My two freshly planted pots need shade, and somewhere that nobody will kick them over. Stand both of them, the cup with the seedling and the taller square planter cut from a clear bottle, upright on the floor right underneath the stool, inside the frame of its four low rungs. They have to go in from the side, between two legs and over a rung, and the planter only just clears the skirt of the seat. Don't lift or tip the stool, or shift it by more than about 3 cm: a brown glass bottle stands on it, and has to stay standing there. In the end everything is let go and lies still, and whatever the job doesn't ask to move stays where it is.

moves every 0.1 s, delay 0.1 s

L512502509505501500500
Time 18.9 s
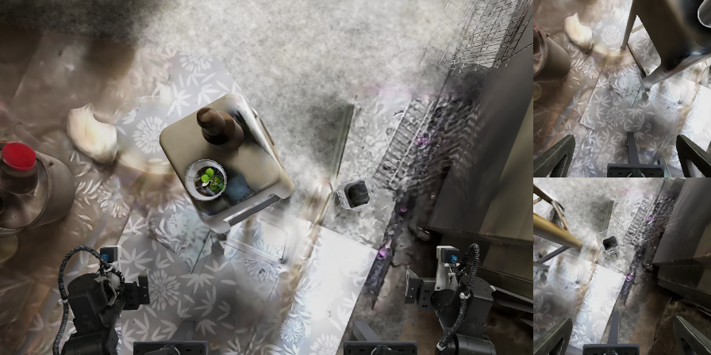C587 R594771210501589545600500498094 L421771211500590544600499502094

L524504518510503500500
L522502517510502500500
L522496522515500500500
L523492527519499500500
L529495531521499500500
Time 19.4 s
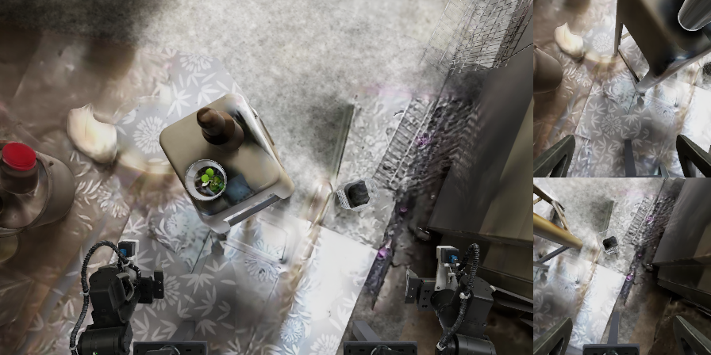C587 R594771210501589545600500498094 L431776216504586550600499494094

L532494535522499499500
L530492538523498498500
L530490539524498497500
L519486530520497497500
L520484530521497497500
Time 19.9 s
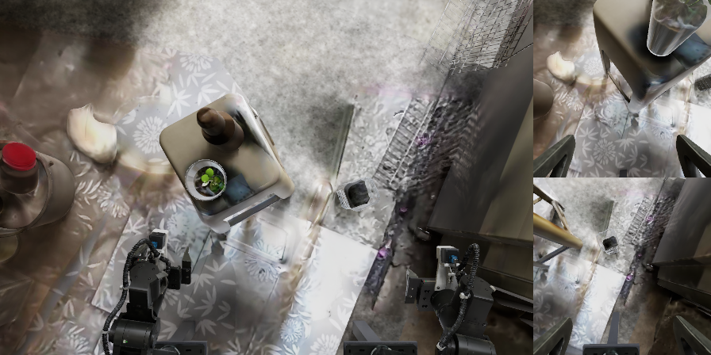C587 R594771210501589545600500498094 L445781225508577564599500488094

L523483532523498497500
L529487533523499497500
L521485526519498497500
L517482527518497496500
L515484526517497496500
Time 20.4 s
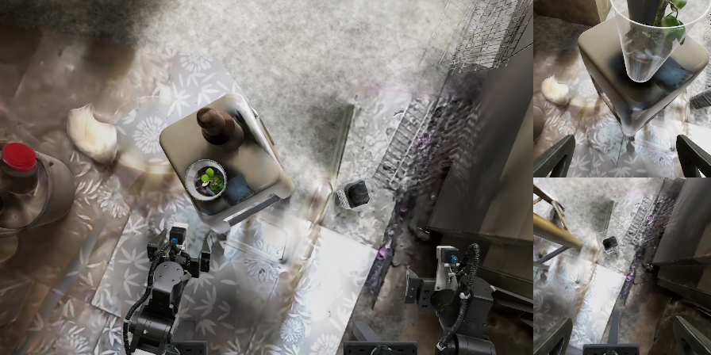C587 R594771210501589545600500498094 L454781232511565575599501485094

L517491524515498496500
L515494521512498497500
L511492519511498497500
L509490517511498497500
L508491515510498497500
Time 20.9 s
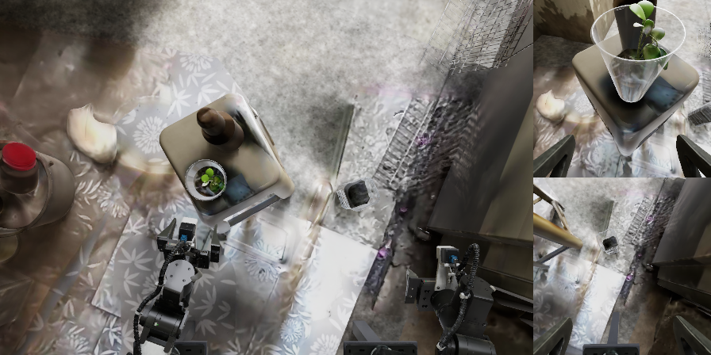C587 R594771210501589545600500498094 L460780238513556582599500484094

L508493513509498497500
L508494513508498498500
L508494512507498498500
L507494512507498498500
L504494509506498498500
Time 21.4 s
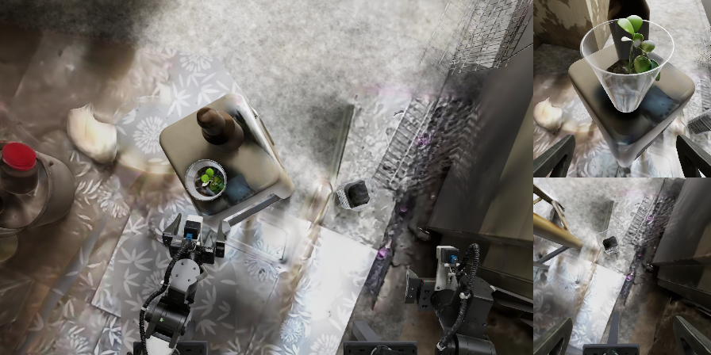C587 R594771210501589545600500498094 L463780241514551585599501484094

L502494507505498498500
L501494506504498498500
L501494506504498498500
L501495505504498498500
L501495505504498498500
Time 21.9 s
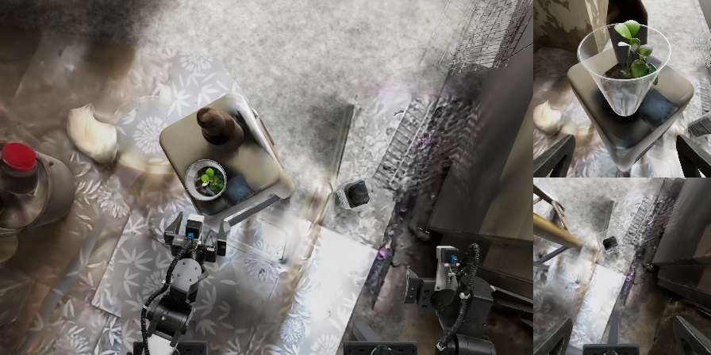C587 R594771210501589545600500498094 L464780242514549586599500484094

L501496504503498498500
L500497503
L500499502
hold
hold
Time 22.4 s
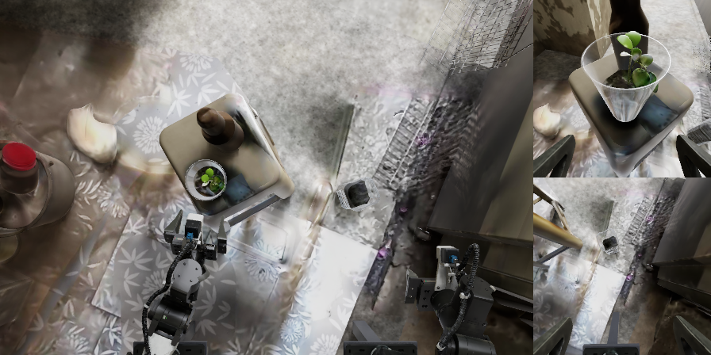C587 R594771210501589545600500498094 L464779243513546588599499486094

hold
hold
L502506508
L503511517
L504511523
L503504525
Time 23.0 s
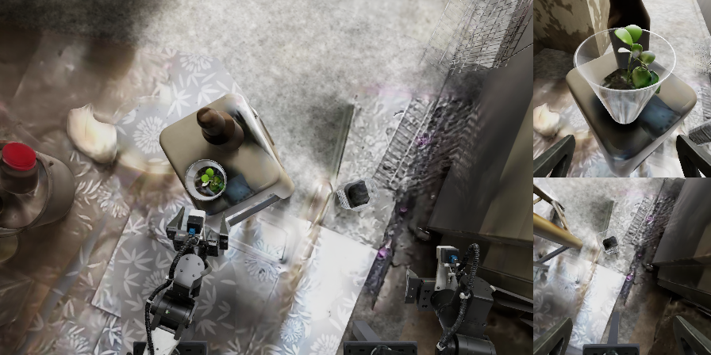C587 R594771210501589545600500498094 L465783245513548587599499486094

L503492523503501499500
L502482524505501498500
L502476524506502498500
L502477523505502498500
L502481521504502499500
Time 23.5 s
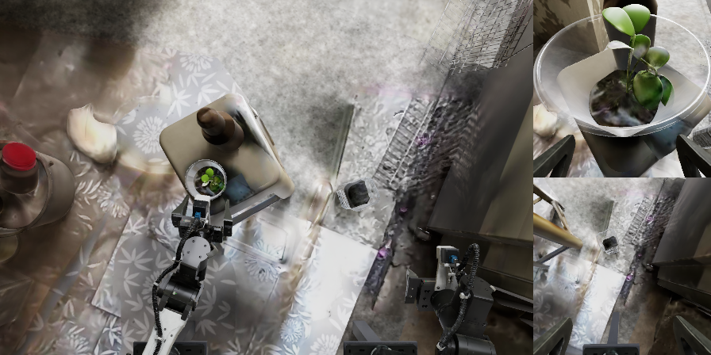C587 R594771210501589545600500498094 L466787253511550586599500487094

L502483520504502499500
L502484520503502499500
L502483521503502499500
L501482516504503499500
L501483514503503500500
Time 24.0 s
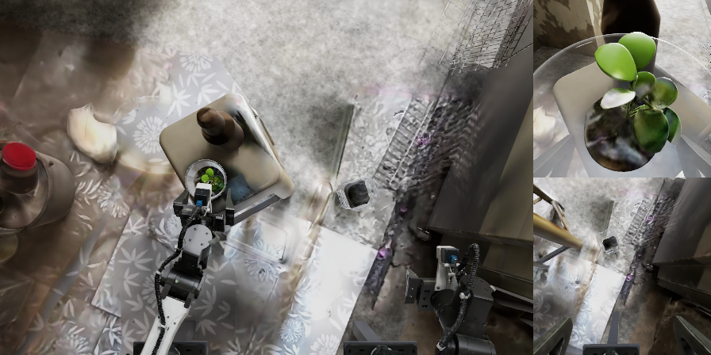C587 R594771210501589545600500498094 L467786259511549586599499488094

L500484513503503500500
L501483515503503500500
L500481513502503500500
L500477512502503500500
L499480508502503501500
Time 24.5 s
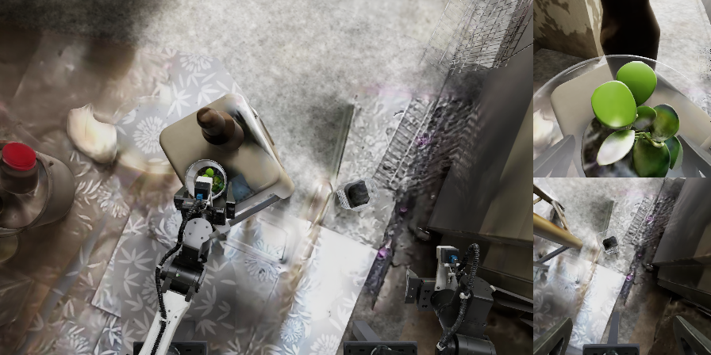C587 R594771210501589545600500498094 L468783263512547587599498488094

L498486504
L498494502499503502500
L498494501499503502500
L498494501499503502500
L498494501499503502500
L498495501
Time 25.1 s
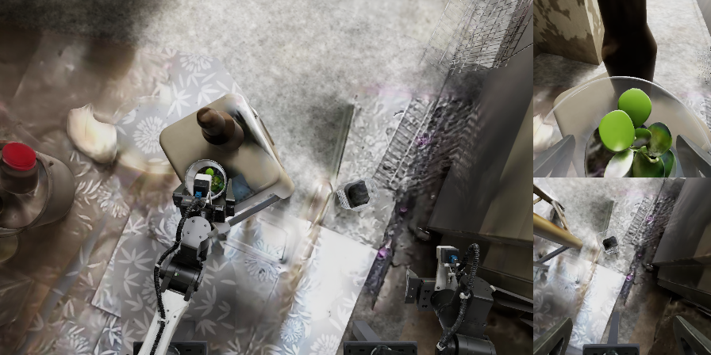C587 R594771210501589545600500498094 L468780264513546588599498487094

L499497501
hold
hold
hold
hold
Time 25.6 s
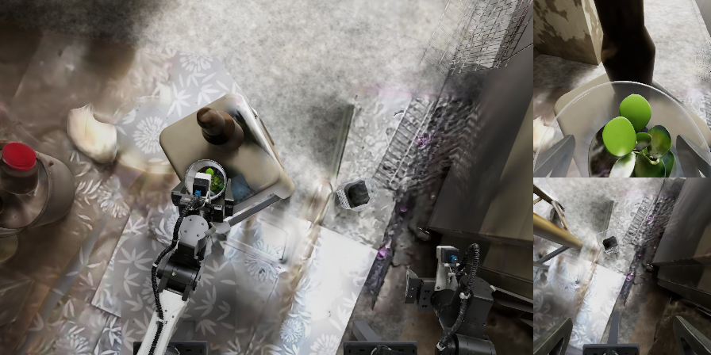C587 R594771210501589545600500498094 L468780264514547587599499485094

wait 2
L500499501500499500491
L500499500500499500491
L500500500500499500482
L500500500500499499482
L501500500500500499491
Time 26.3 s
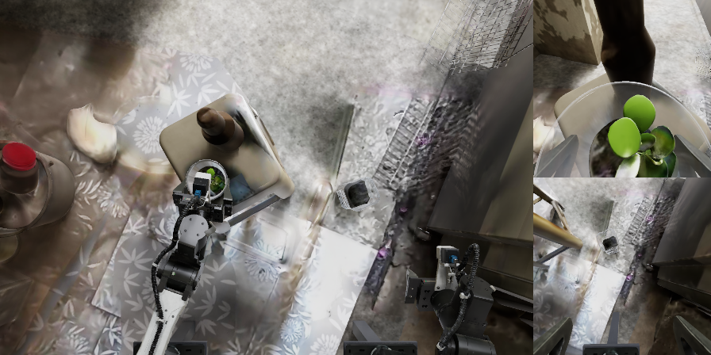C587 R594771210501589545600500498094 L468779264514547587599499485088

L501500500500500499491
L500491499500500500491
L500483499
L500475499
L500468499
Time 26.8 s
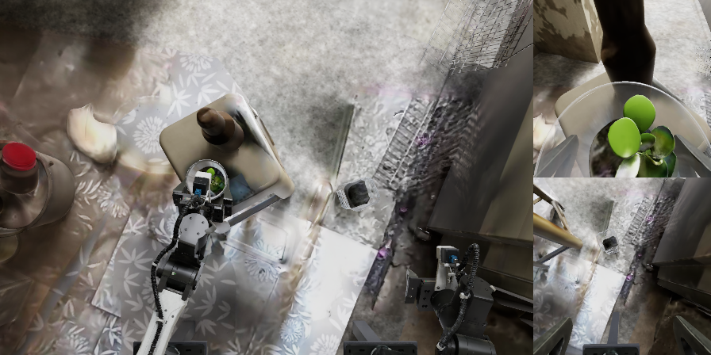C587 R594771210501589545600500498094 L468779264513550586599500485088

L501468501505500498490
L501471502507500497490
L501476502507500497490
L501477502507500497490
L502476503508500497490
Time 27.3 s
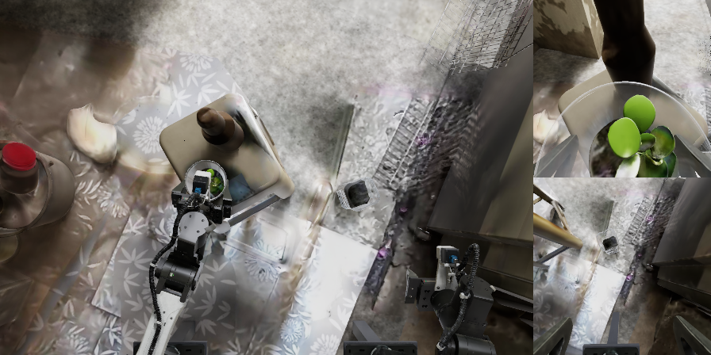C587 R594771210501589545600500498094 L467777263513553584599501485088

L502474504508500497490
L502475504508500497490
L502475504508500497490
L501480503507500497490
L501484501506500498490
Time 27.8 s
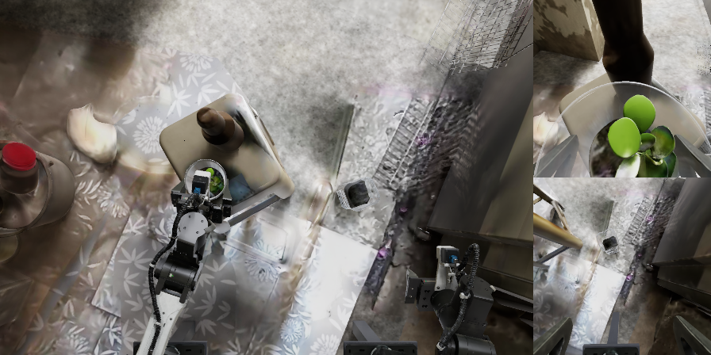C587 R594771210501589545600500498094 L468775264513551585599500485088

L501487500504500498490
L500490499503500499490
L500492498
L499493498
L500495498
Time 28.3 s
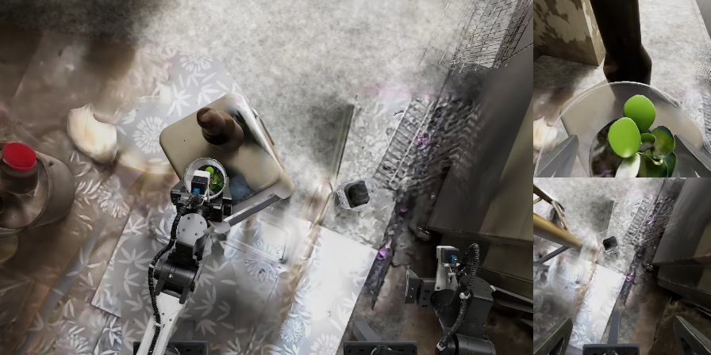C587 R594771210501589545600500498094 L468772265514548587599500485088

L500498499
hold
L500503500
L500503500
L500503500
L500503500
L500503500
L500502500
L500502500
L500503500
L497496487
L494489474
L493489472
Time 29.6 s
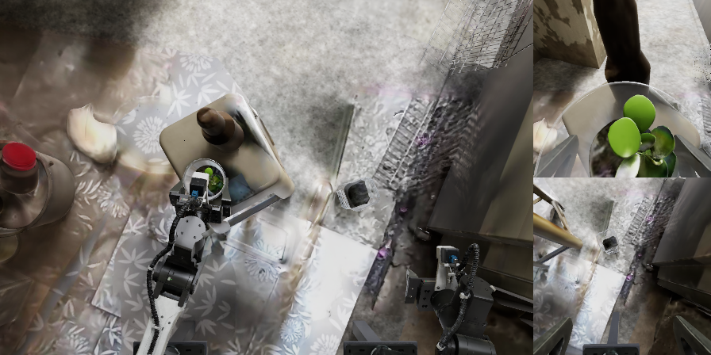C587 R594771210501589545600500498094 L467769263514545588599499485088

L490495463498501501490
L488509459495501502490
L487522454492502503490
L491525465491502503490
L490528466492503503490
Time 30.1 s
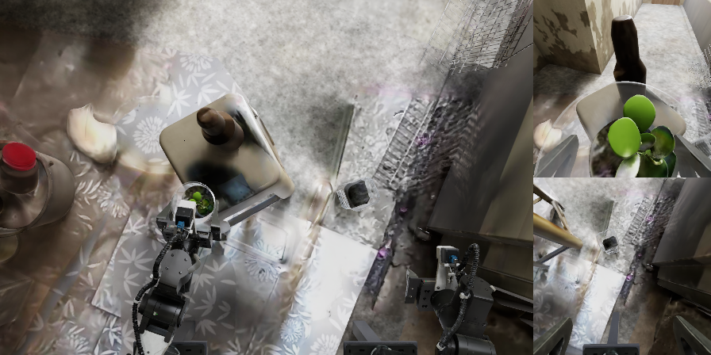C587 R594771210501589545600500498094 L462760248515541590599498484088

L489532465492504503490
L487538458492504503490
L489531468493503503490
L487536474494504504490
L486545478494505504490
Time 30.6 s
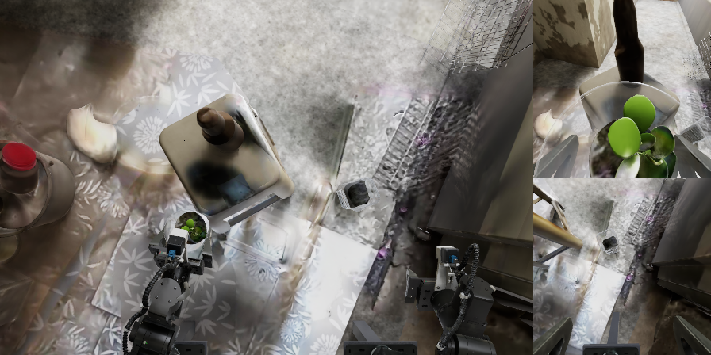C587 R594771210501589545600500498094 L459764236518542589598497481088

L484556477493506505490
L490545483495506504490
L493539490498507503490
L493539495500508502490
L490547495500509502490
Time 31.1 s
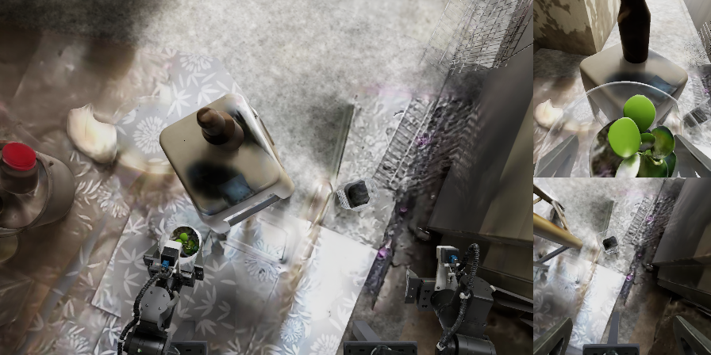C587 R594771210501589545600500498094 L452779228521546586597497478088

L493541496499508502490
L495540499500509502490
L495539502502511502490
L491545503502511502490
L494539502501510502490
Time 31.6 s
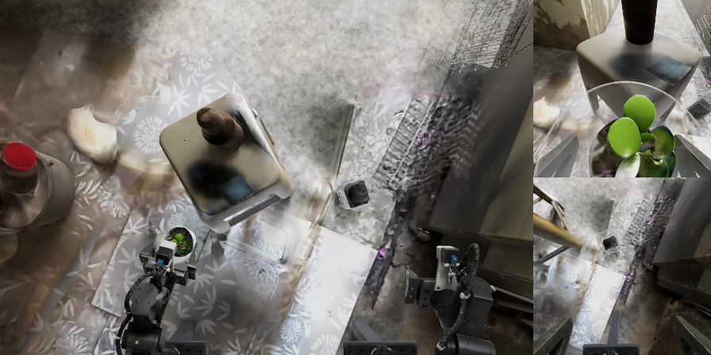C587 R594771210501589545600500498094 L447792227524547585596498473088

L496540505500511502490
L495542508500513501490
L490551508500513501490
L494545504499511501490
L497544504499513501490
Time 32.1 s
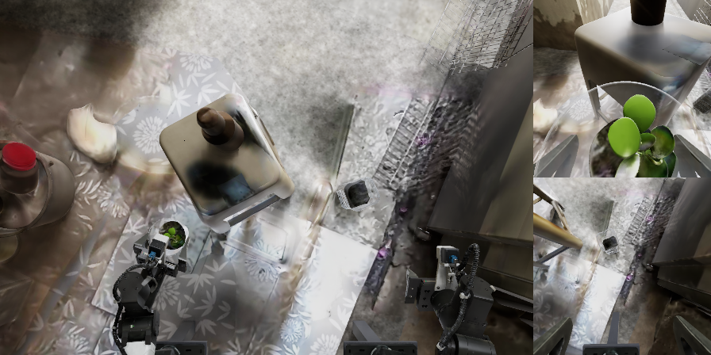C587 R594771210501589545600500498094 L440805231529547583595498468088

L497540507501514501490
L492546510501514501490
L495542504499512501490
L498542503499514500490
L498541505500515500490
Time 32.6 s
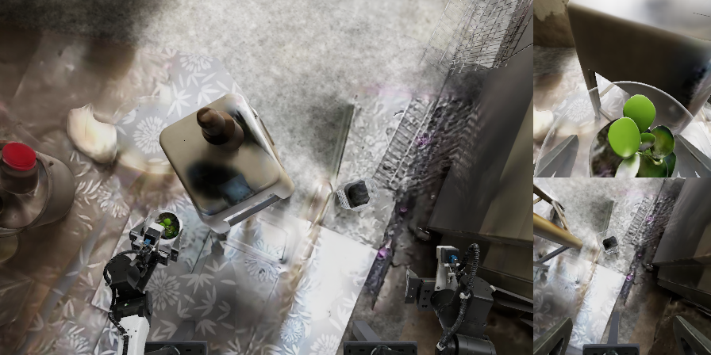C587 R594771210501589545600500498094 L434818236536547581592500460088

L495548509499516499490
L497537507500513499490
L499530510502515500490
L500530512503517500490
L498538513502519499490
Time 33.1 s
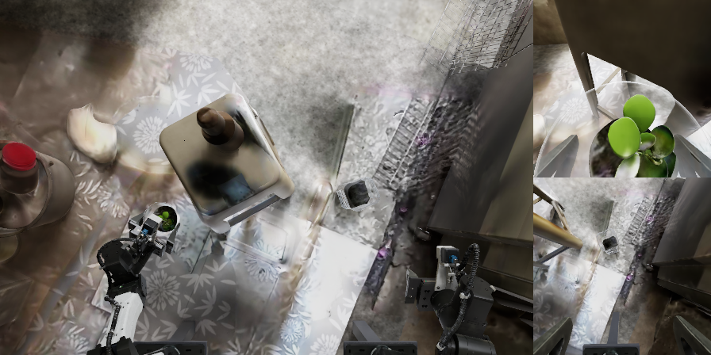C587 R594771210501589545600500498094 L430831242544548576587500450088

L500537504499516498490
L506536499498516497490
L511533497497516496490
L512534498496516495490
L511535493494514495490
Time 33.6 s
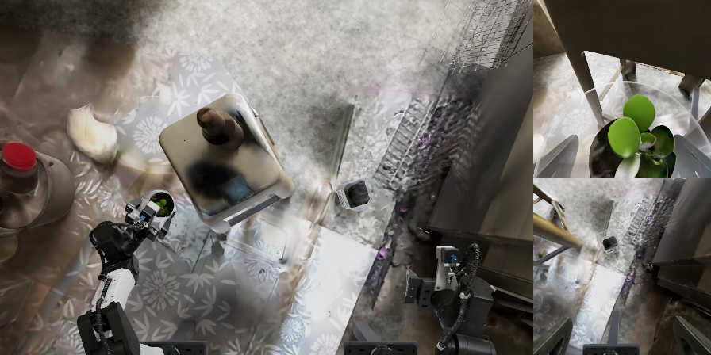C587 R594771210501589545600500498094 L426840252552545572579508439088

L512534487492513494490
L513530482491510493490
L514530481490510492490
L514530481490509492490
L513531482490509492490
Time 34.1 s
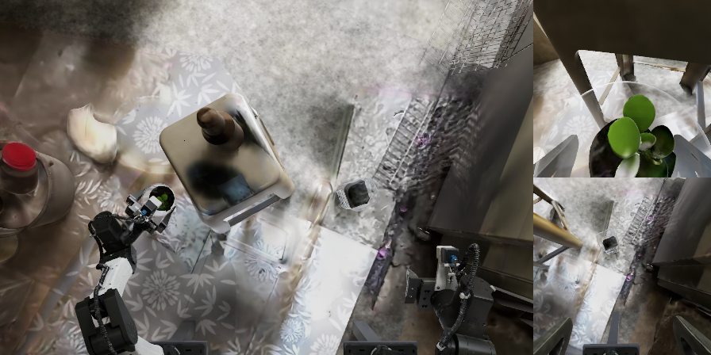C587 R594771210501589545600500498094 L426843254556545570574510434088

L513531482490509492490
L514531482490510492490
L514529481490509491490
L514527479489508491490
L514525476489507491490
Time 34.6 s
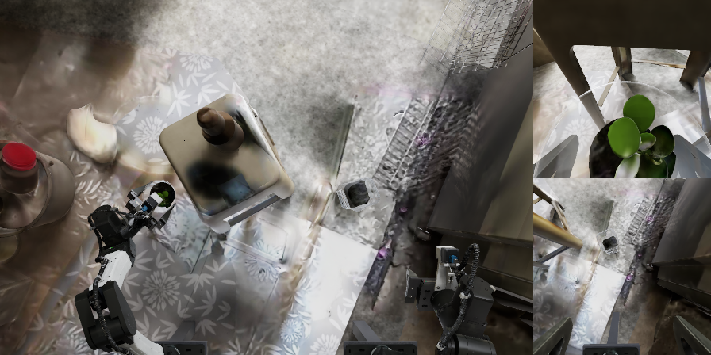C587 R594771210501589545600500498094 L425846257559545567571511430088

L514524476489506491490
L514523476489505491490
L513523476489505491490
L512521478490505491490
L510516481491504493490
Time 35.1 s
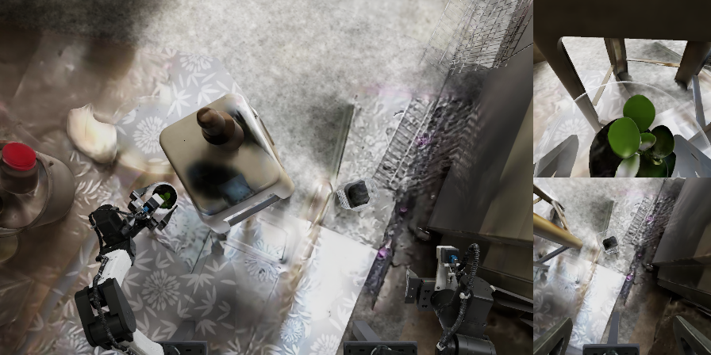C587 R594771210501589545600500498094 L427849255562546564569507428088

L508509486494502495490
L505504491496501497490
L503502494
L503502495
L502502497
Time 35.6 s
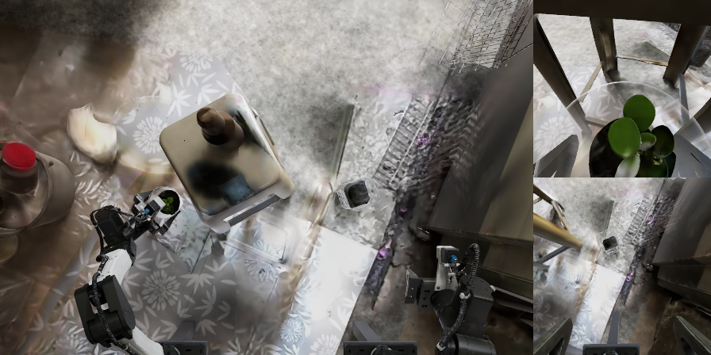C587 R594771210501589545600500498094 L429852252566546560567500426088

hold
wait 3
L503508506501504500490
L507517511501509500490
L510524516503513498490
L512524518505514496490
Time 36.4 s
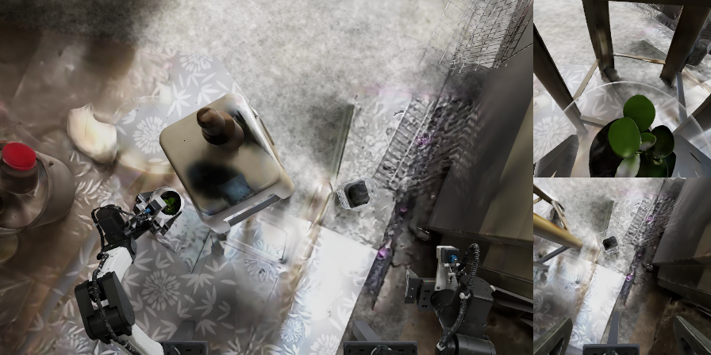C587 R594771210501589545600500498094 L429857253569546556564498423088

L519518516507513493490
L526512516509512490490
L533508519509509489490
L535505524510506490490
L532501527510503492490
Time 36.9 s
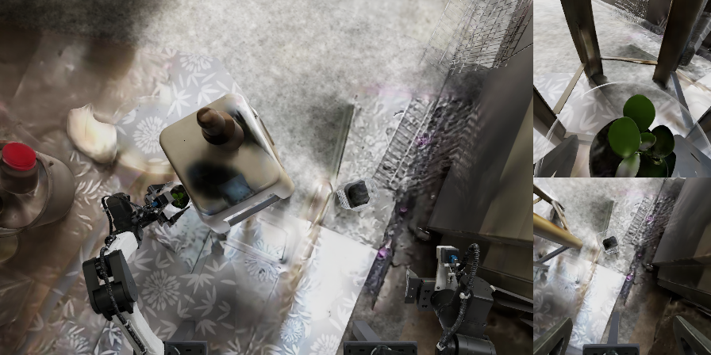C587 R594771210501589545600500498094 L436866256578538550555496417088

L527498528510502493490
L521498528509500495490
L518499527508499496490
L518506526507499498490
L519512526505499500490
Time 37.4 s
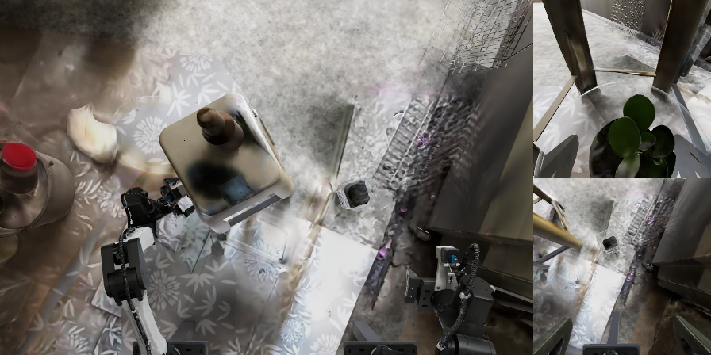C587 R594771210501589545600500498094 L447871262582529549552495415088

L521517529502498505490
L522518531500497509490
L521517531498495512490
L518519528495492514490
L513526525493488513490
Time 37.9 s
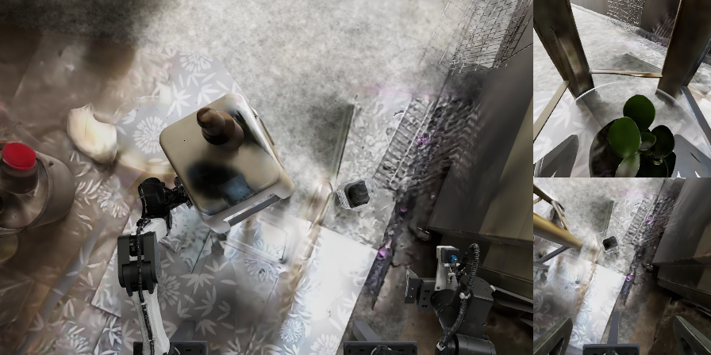C587 R594771210501589545600500498094 L456875269581533548551498414088

L509531525493485512490
L505531533496483508490
L503530541499481505490
L504524548501481503490
L505516550503483503490
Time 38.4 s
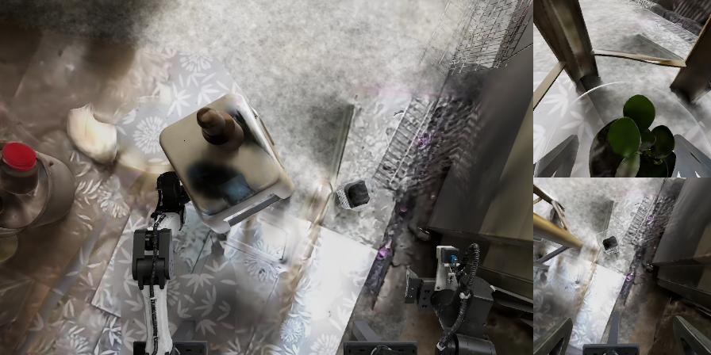C587 R594771210501589545600500498094 L462889277571546553562494422088

L504504544505487502490
L502501538505490503490
L500505531503491503490
L499511526502492503490
L500511519501493503490
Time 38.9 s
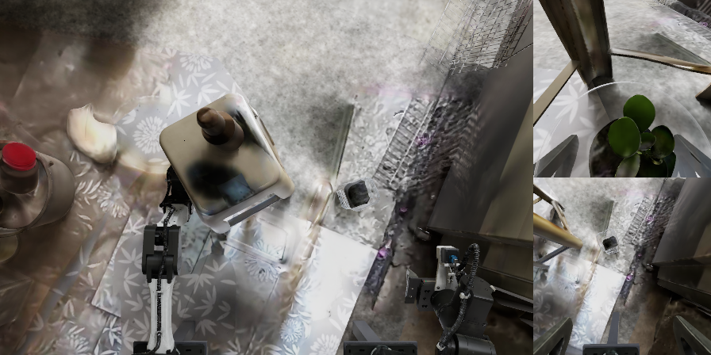C587 R594771210501589545600500498094 L465892287566546559568497427088

L500511514501495502490
L500507513502495502490
L499505515504495502490
L499502515505495502490
L499502515505496502490
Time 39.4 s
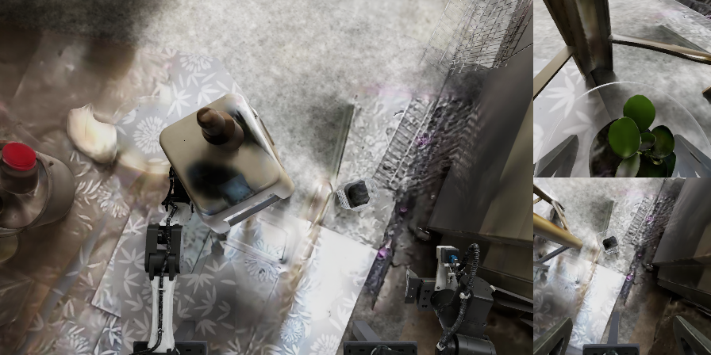C587 R594771210501589545600500498094 L465898287565549558569495428088

L499502515505496502490
L499501516505496502490
L499501514505496502490
L499501512504495502490
L499500511504495502490
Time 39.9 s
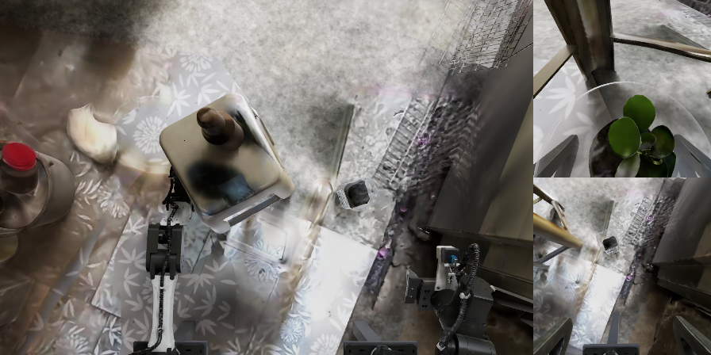C587 R594771210501589545600500498094 L465899288565548559569496427088

L499500511504495502490
L499500511504495502490
L499500511504495502490
L499500509503496502490
L498500507503497502490
L497500505502498501490
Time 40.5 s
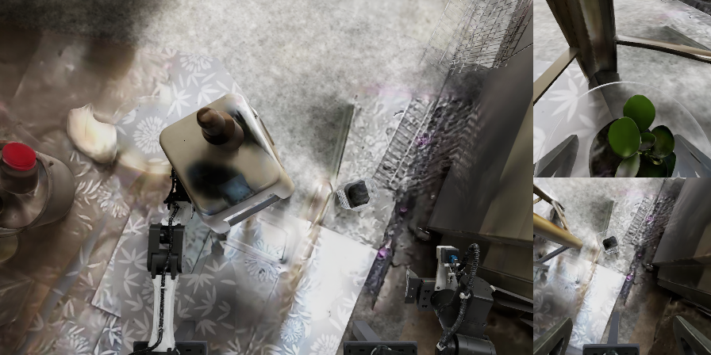C587 R594771210501589545600500498094 L465899290563547561570498429088

L497500503
L497500502
L497500501
L498500501
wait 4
L500500499500500501514
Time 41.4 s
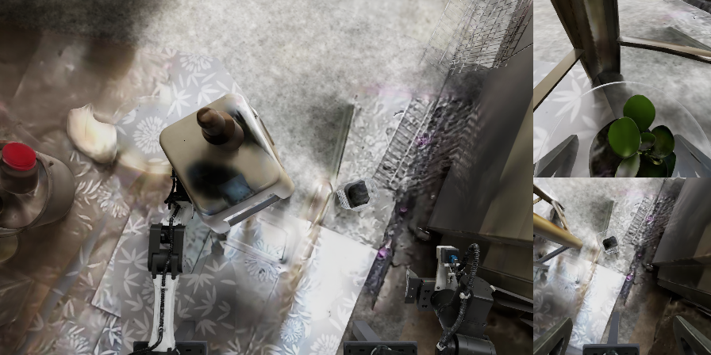C587 R594771210501589545600500498094 L465899291563547563571498430088

L500500500500500501507
L500500499500500501505
L500502498
L500502497
L500502497
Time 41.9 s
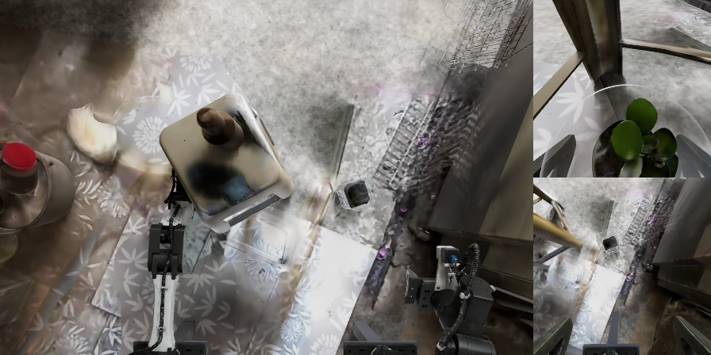C587 R594771210501589545600500498094 L465899292562546564572500430093

R503514504502497500500 L500496496
R506528507504494500500 L501490496
R505525507504494500500 L501490496
R503522512509492500500 L496482496
R501520518514490500500 L492472498
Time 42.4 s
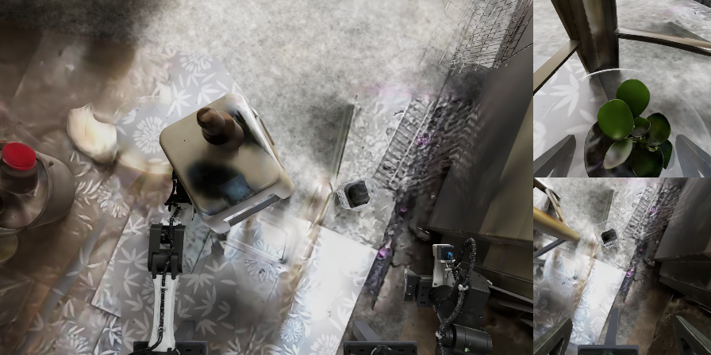C587 R595782210499591543600500501094 L465901288562549562572498430093

R501530517514489500500 L490468495
R500532519514489500500 L488466496503501499500
R499530523516489500500 L486465497504501499500
R498529524517489500500 L486465496505501498500
R498514520515491500500 L492469499505502498500
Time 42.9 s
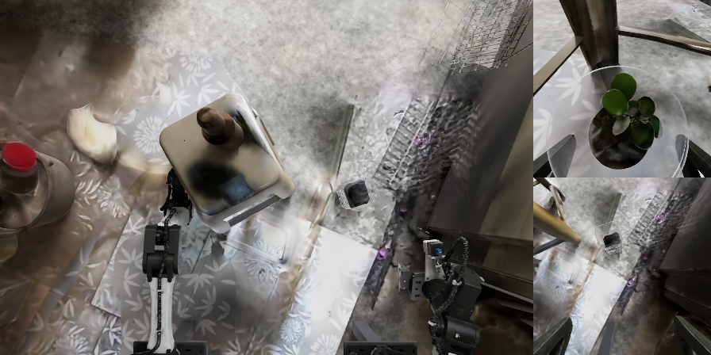C587 R596801212493587548599503510094 L460897283560551562573497431093

R497513521516491500500 L492470497505502498500
R497516522517491500500 L491471495504502498500
R495528519515490500500 L488470491503502498500
R496517516513492500500 L490471496504502498500
R496515520514492500500 L489472493505502497500
